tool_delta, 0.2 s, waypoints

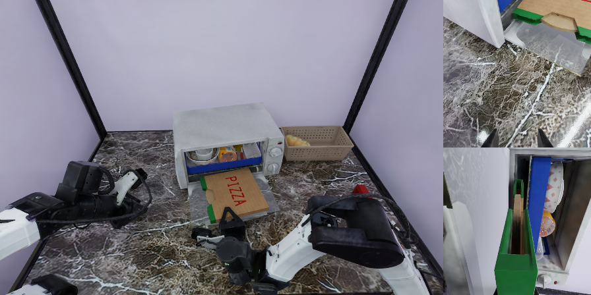R 10 612 400, -15 10 98, -3 -100 9, 15. L -237 557 388, 49 71 50, 72 0 -70, 34. Camera 684, -1 66 75, 100 2 0

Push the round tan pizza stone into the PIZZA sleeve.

R507502519499504502485 L500500500500500500501
